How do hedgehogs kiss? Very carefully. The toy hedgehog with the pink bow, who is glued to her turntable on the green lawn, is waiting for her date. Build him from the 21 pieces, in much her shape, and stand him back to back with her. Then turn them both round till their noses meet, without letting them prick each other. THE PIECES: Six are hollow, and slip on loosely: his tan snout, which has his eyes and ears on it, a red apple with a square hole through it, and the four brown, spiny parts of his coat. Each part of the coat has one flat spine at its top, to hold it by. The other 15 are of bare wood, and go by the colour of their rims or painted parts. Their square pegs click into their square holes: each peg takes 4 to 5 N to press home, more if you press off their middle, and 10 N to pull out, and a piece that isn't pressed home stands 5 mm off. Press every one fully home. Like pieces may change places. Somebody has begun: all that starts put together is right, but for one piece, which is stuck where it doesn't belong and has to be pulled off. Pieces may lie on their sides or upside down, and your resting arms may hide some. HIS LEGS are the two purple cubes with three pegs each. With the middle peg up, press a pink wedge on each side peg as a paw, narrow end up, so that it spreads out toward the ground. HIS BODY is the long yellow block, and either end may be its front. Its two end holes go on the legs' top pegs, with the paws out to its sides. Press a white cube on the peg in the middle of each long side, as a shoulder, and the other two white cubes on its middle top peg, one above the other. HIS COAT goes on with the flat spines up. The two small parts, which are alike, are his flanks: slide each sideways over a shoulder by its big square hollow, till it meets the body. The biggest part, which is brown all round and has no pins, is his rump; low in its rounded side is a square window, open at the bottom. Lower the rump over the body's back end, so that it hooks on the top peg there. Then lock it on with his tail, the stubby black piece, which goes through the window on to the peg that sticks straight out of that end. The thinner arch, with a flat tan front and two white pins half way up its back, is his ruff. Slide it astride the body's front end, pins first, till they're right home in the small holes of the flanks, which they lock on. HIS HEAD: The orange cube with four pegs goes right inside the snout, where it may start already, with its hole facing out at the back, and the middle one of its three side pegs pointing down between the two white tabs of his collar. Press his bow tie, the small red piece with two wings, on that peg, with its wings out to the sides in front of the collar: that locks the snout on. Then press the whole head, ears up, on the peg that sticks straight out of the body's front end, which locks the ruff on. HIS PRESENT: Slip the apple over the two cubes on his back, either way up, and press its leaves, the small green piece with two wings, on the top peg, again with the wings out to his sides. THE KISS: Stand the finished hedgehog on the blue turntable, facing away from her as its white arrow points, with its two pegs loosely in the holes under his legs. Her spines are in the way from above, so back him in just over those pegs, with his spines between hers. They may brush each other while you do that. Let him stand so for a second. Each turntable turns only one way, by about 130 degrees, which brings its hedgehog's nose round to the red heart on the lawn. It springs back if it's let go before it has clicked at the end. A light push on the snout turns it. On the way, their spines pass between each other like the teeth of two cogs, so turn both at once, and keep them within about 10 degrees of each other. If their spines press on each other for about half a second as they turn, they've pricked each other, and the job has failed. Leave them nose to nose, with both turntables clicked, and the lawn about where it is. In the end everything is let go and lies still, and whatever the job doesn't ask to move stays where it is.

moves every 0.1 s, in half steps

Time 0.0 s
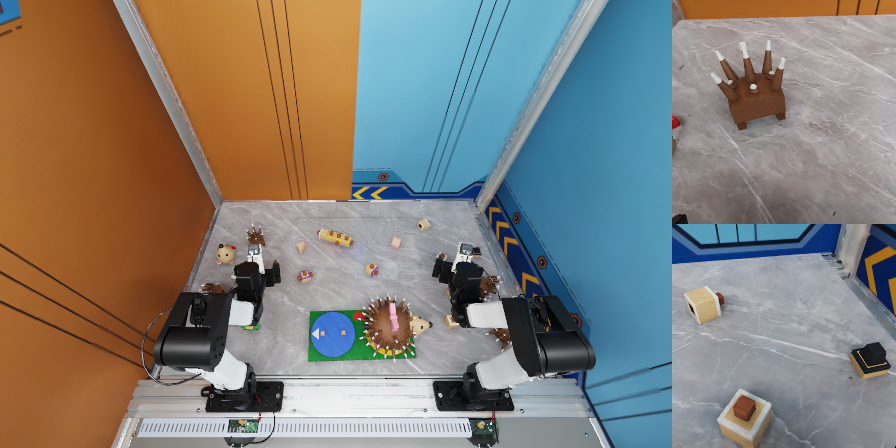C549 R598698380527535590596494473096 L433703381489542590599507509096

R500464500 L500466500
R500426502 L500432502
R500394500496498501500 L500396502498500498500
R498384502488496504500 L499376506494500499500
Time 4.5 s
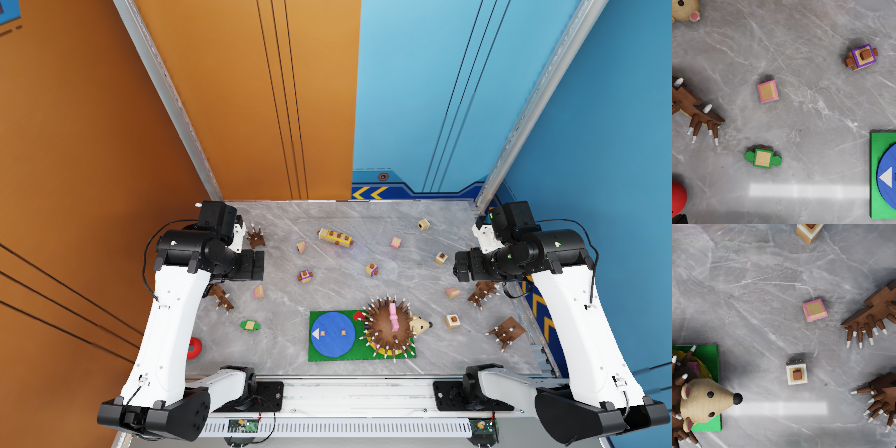C549 R584651341500593538600500500096 L440651341500593537600500501096

R500496500
hold
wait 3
R508524511492496499500 L503516510504508497500
R515552524483492496500 L506532517509518495500
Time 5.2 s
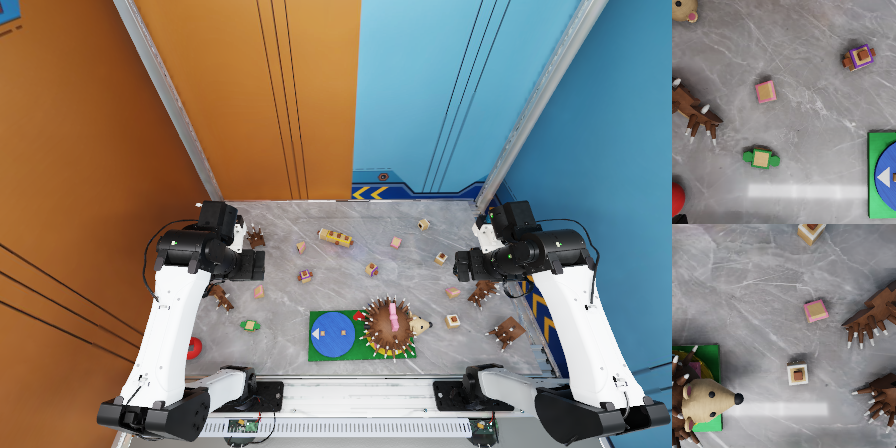C549 R584651341500593537600500500096 L441652341501593537600499500096

R521576534477488495500 L509546525513524492500
R524592541471484494488 L510548531517530492500
R522592545473480496488 L514540541523532491500
R523588547475480497493 L514538545525534491500
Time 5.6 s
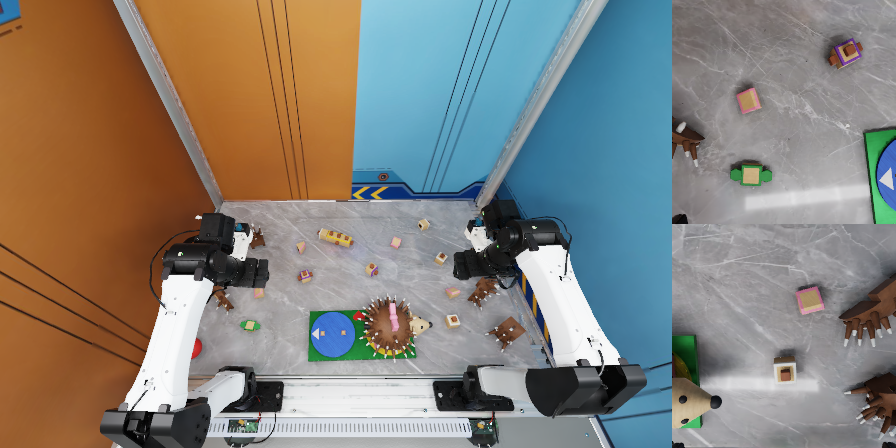C549 R588664347501597523600498505085 L442660343510591540599494488096

R515566534484482498500 L511524539521528493500
R514568532481482496490 L513524539521528493493
R516572532479482497490 L513528539523530493493
R523588535473482496495 L513540537523532491500
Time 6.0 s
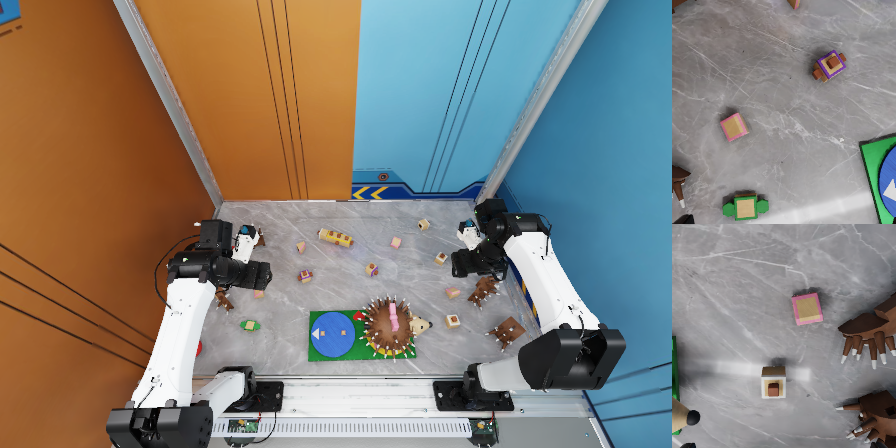C549 R590673353501599513599498512075 L443666346519588543597491477090

R520576526477486497500 L510528531521526493500
R519576524477484497490 L513524535523528493495
R523576523477482495490 L515524536525530493494
R528588527473482494494 L515536534525532493500
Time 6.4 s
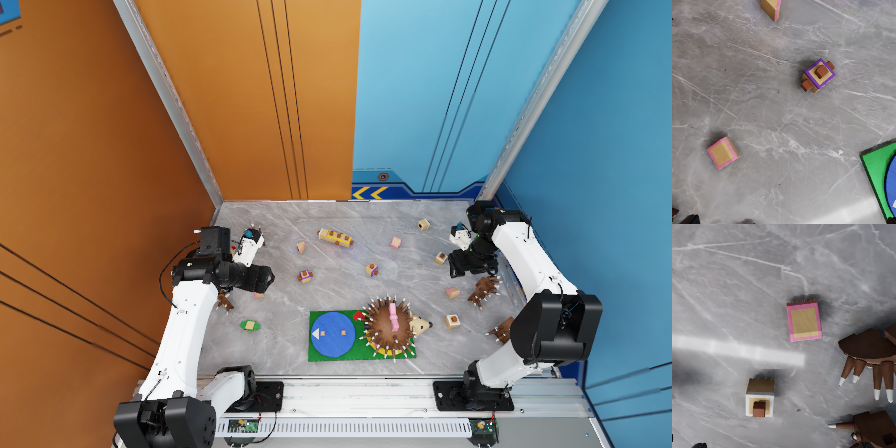C549 R592684357501600502598499519066 L445672350528584546593489465085

R523572521477486495500 L512526529521526493500
R526570517479486495500 L512526531521528493495
R528568514481484493500 L513528535523530491495
R532582516477482491500 L515544536521532491500
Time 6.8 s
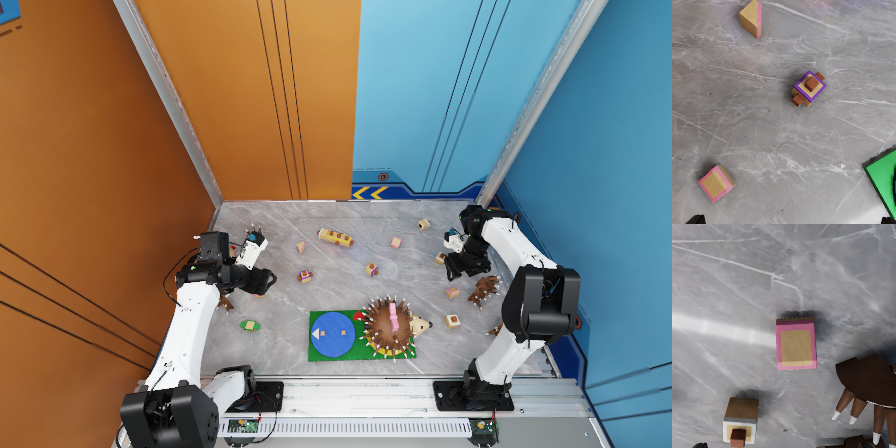C549 R595695361502600492597500525065 L446677353536580548588488454080

R528566510479486493500 L512536529517526494500
R524560501485490494500 L515540534523532491495
R521554493491492493500 L518548540529538488495
R513538490494494497500 L520566544530544486493
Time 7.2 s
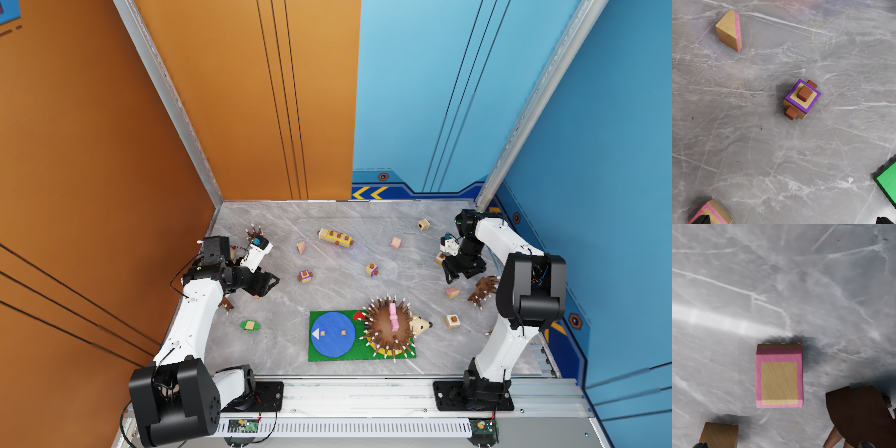C549 R597703363504599488596499528065 L448685357546575547581487442074

R504526481492496499500 L522570545532548484495
R502516482492496499500 L525562547536550483492
R502514482490496499500 L525558547540552482495
R503514479490498499500 L528558543542552482494
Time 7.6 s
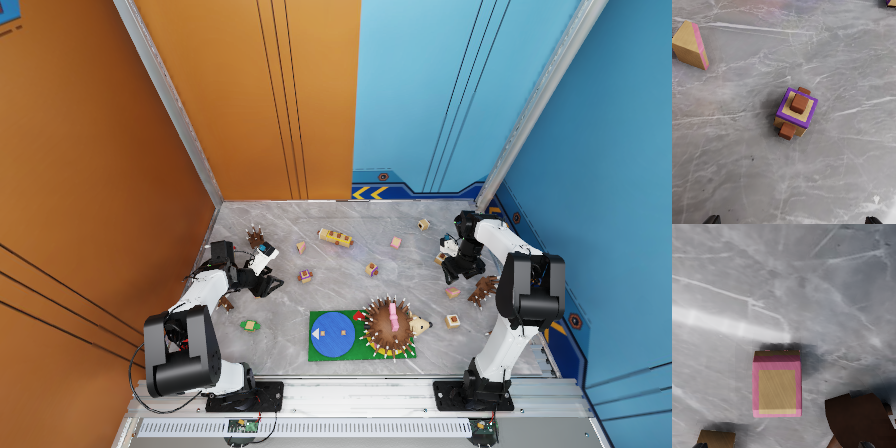C549 R597704363505599488596499529065 L451698363561567541565486426065

R503514479490498499500 L527556537540550482500
R503514479490498499500 L524534525534538485500
R503514479490498499500 L525524519533534488500
R503514479490498499500 L525514519533530488500
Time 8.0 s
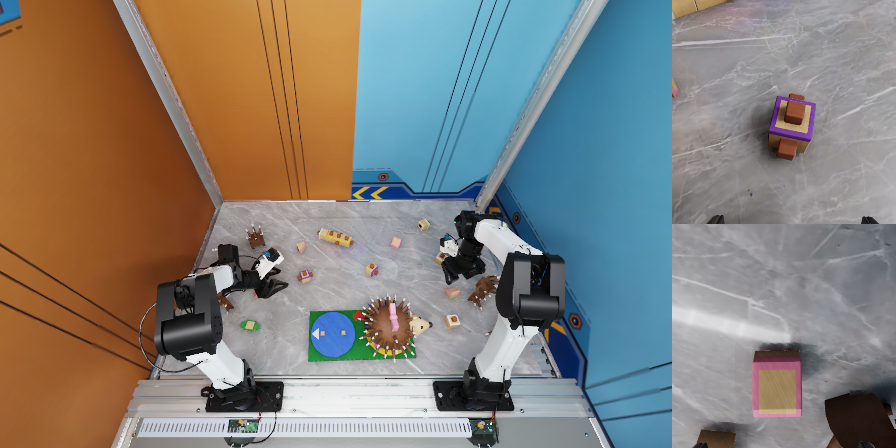C549 R597704363505599488596499529065 L454707367572559536550491414063

R503514479490498499500 L524518517526528486500
R501514480490496499500 L524518513522526487500
R502510484492498499500 L519508507519520489500
R503508490494498499500 L521500507517516492500
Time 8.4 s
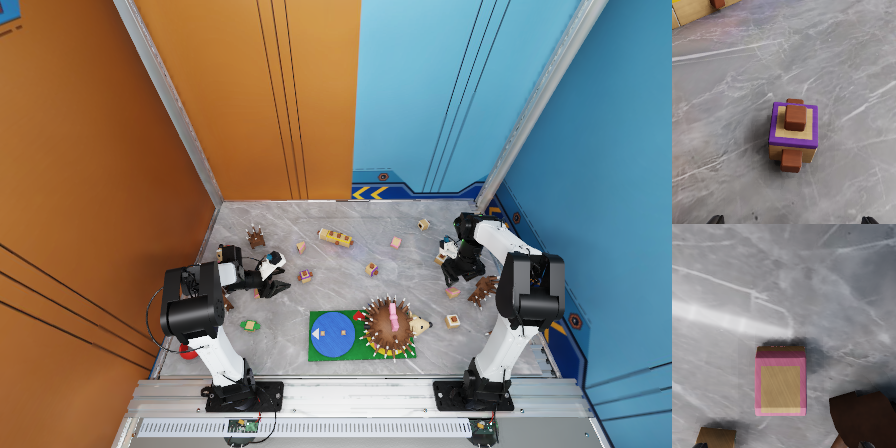C549 R597705362505599486596500529065 L456711369577555533542496409063

R503506492494498499500 L523500505513510492500
R503506492494498499500 L523504505509508493500
R503506492 L523508503507506493500
R503506492 L522510499503504492500
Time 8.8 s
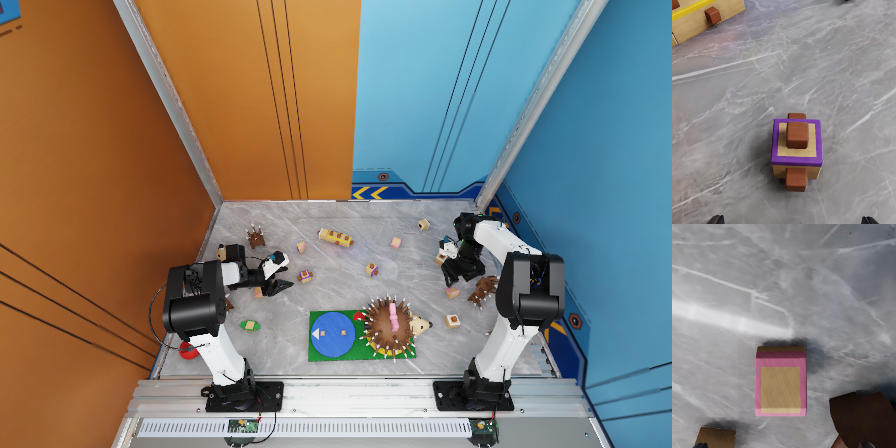C549 R597705362505599486596500530065 L458711371578553534539501408063

R503504492 L520512497501504492500
R501504492 L515512492497504490500
R501502494 L511512488497502490500
R501500494 L508508487497502492500
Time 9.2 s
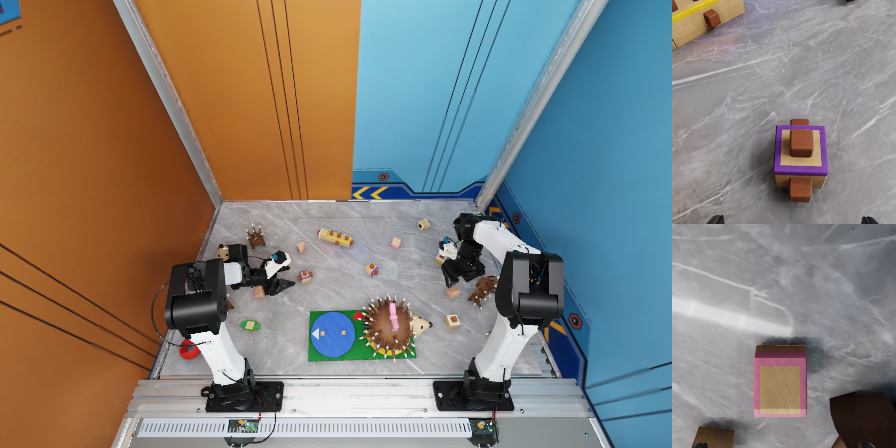C549 R597706362505599485595500530065 L459712372578552534539502408063

R501500494 L508504487497502492500
R501500494 L510506485497502492500
R501500494 L510506485497502492500
R501500494 L510506485497504492500
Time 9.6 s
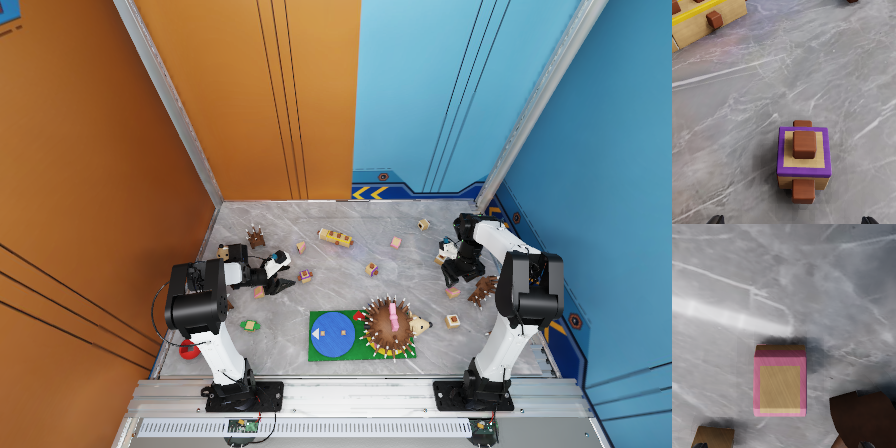C549 R597706361505599485595500530065 L459712372578552534539502408063

R499500496 L510506485497504492500
L508506485497504492500
L508506485497504492500
L508506485497504492500
